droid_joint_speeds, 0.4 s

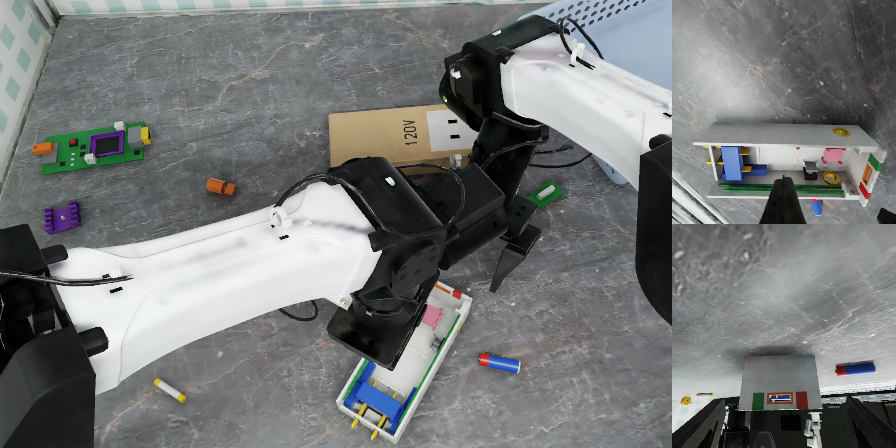R joints 29 136 112 -86 -27 53, 301 -55 58, -49 26 -84, -49 -87 2, 87. L joints -55 109 83 -65 -3 -117, 210 25 88, 4 4 -100, 89 -45 1, 0. Camera -1 5 713, 47 11 -88, 6 -99 -9

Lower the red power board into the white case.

[0.00, 0.00, 0.00, 0.00, 0.00, 0.00, 0.05, 0.00, 0.00, 0.00, 0.00, 0.00, 0.00, 1.00]
